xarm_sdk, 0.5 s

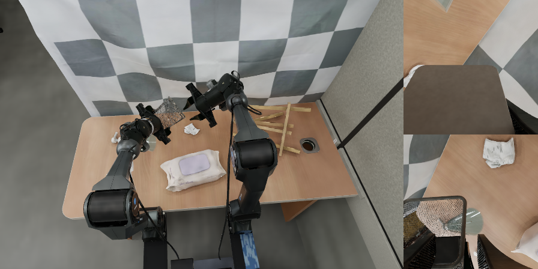R 346 -3 198, 18 61 -78, -71 -47 -53, 37. L 342 114 165, 67 -19 -72, 68 56 48, 74. Camera -186 -31 913, 52 -1 -85, -6 -100 -3
right.set_servo_cartesian([346.4, -2.8, 198.5, -145.8, 20.5, -43.4])
right.set_gripper_position(318)
left.set_servo_cartesian([341.8, 113.9, 164.6, 146.2, 30.3, 110.8])
left.set_gripper_position(634)

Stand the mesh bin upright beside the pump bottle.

right.set_servo_cartesian([345.0, -1.2, 197.5, -146.0, 21.0, -43.1])
right.set_gripper_position(310)
left.set_servo_cartesian([342.0, 112.2, 168.1, 145.8, 31.2, 110.7])
left.set_gripper_position(583)
